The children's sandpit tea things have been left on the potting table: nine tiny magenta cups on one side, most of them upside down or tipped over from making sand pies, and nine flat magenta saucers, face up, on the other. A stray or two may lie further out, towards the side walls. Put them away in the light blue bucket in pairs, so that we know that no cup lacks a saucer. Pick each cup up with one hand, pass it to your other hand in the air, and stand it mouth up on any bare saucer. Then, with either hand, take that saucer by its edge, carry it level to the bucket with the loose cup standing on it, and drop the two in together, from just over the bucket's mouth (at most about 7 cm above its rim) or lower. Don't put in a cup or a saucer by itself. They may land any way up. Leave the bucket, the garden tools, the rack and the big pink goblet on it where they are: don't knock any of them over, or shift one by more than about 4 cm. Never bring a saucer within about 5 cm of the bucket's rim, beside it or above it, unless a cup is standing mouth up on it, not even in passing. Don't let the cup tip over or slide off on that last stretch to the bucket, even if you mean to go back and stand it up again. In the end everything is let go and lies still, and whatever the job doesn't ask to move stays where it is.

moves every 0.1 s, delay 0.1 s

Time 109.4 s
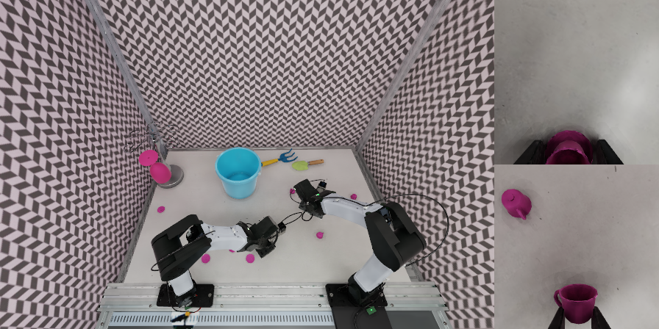C550 R571712361527586542586499448022 L517720324537590522549501413041

L497503499
L497503499500500501494
L497503499500500501494
L497503499499500501489
L497503498499500501491
L497503498499500501493
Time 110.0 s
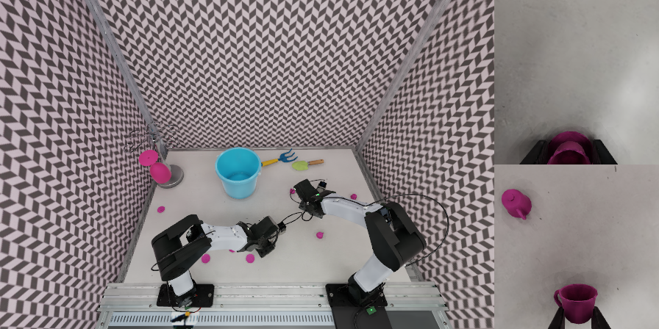C550 R571712361527586542586499448022 L518720324538590522549501413035

L497503498499500501494
L497503498499500501494
L499497500499500501504
L502491501
L503490502
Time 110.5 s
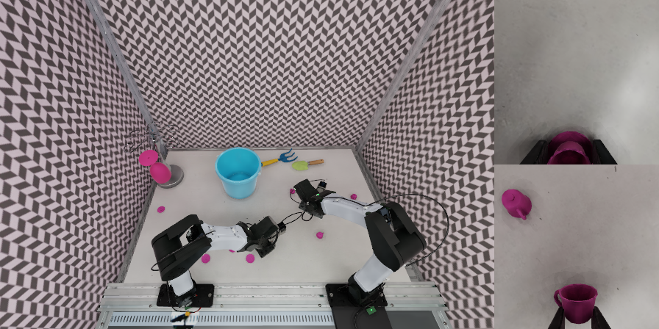C550 R571712361527586543586499448022 L517720324537590522549501413035

L505486504
L508483505
L511480506
L513478507502500497500
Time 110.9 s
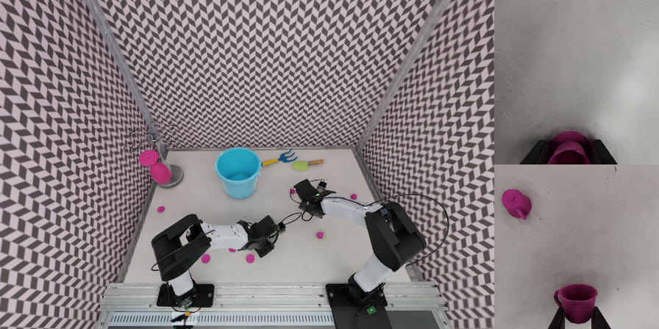C550 R571712361527586543586499448022 L516720323533593519550500413035

L516477509503500496500
L517476510504500495500
L518475510504500494500
L517477508503500494500
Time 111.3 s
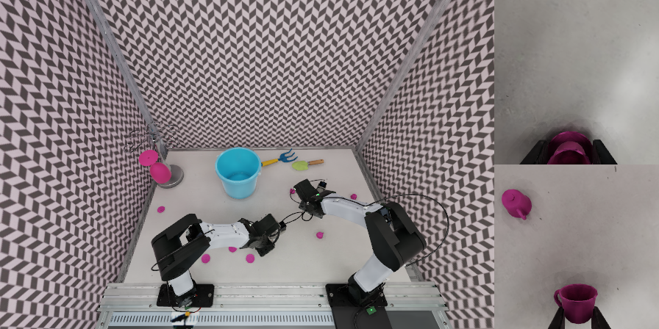C550 R571712361527586543586499448022 L516719324531593518549500413035

L516478508503500494500
L516480508504500494500
L516480508504500493500
L517480509504500493500
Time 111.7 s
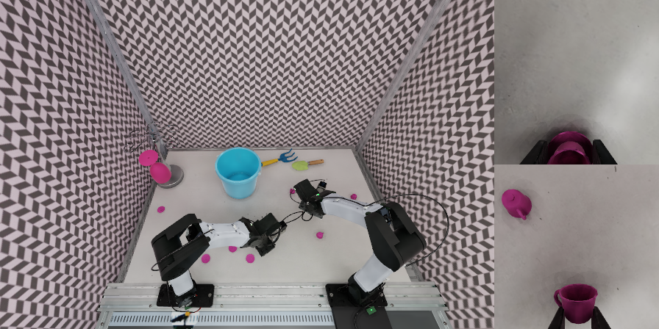C550 R571712361527586543586499448022 L516718324531593518549500413035

L517480508504500493500
L515482507504500493500
L510486505503500495500
L506490503502500496500
